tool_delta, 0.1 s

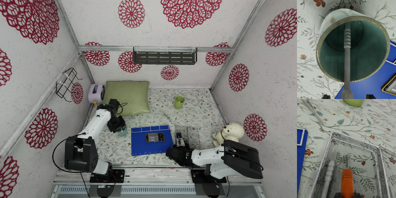R 236 818 349, 16 40 90, 95 -32 -3, 14. L -175 751 385, 18 98 5, 81 -18 55, 39. Camera 868, 1 75 66, 100 -2 0

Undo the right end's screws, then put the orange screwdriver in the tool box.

R499494502502501500486 L498499514504495505501
